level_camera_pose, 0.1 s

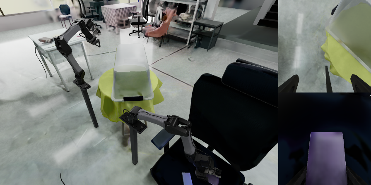R 469 1046 333, 57 77 -28, -46 2 -89, 64. L -417 512 1314, 33 87 35, 74 -1 -67, 92. Camera 820, 0 65 76, 100 0 0
R617762333557577472454502411064 L396628579533587535574499433092

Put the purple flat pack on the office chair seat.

R618762329560572465450500414040
